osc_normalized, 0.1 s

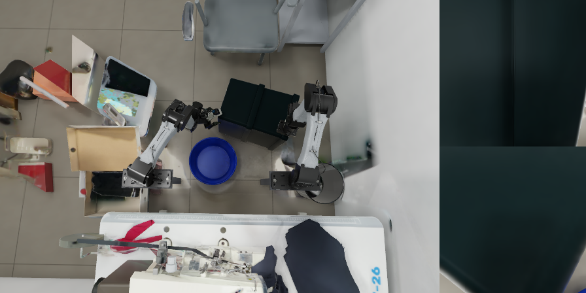R -373 -24 369, -23 80 -56, 96 29 1, 66. L -280 352 436, -2 4 -100, 30 95 3, 0. Camera 18 -6 1705, -16 0 -99, -2 100 0

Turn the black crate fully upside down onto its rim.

[-0.002, 0.000, 0.003, 0.000, 0.000, 0.000, -0.45, 0.000, 0.000, 0.000, 0.000, 0.000, 0.000, 1.00]
